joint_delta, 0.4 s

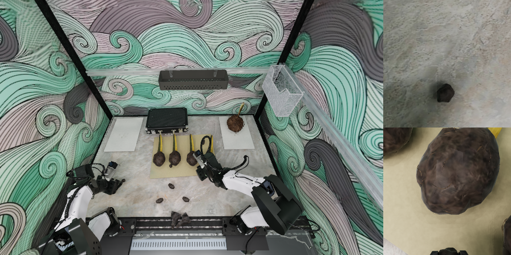R joints 36 80 30 3 0 0, 278 -106 62, 56 40 -73, 58 -81 0, 14. L joints 30 54 25 -39 24 45, 200 339 62, 49 -19 -85, -34 -94 1, 55. Camera -128 -67 880, 65 0 -76, -1 -100 -1

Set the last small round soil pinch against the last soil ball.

R498529502525499497495 L486515488535491483501
